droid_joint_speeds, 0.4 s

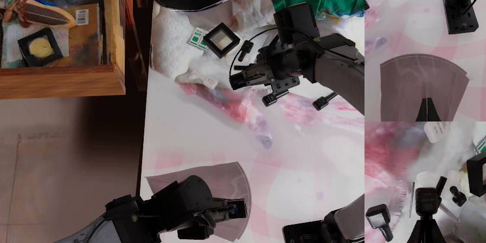R joints 8 103 66 -34 -6 -94, 387 -234 62, 32 16 -93, 91 21 35, 14. L joints -72 88 46 -8 10 20, 95 -66 89, 4 -66 -75, -99 6 -10, 3. Camera 67 7 815, 29 -4 -96, -15 -99 0

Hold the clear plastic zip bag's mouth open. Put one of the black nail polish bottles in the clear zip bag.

[0.07, -0.34, -0.02, -0.41, 0.01, 0.07, 1.00, 0.07, -0.20, -0.32, 0.46, 0.07, 0.00, 1.00]
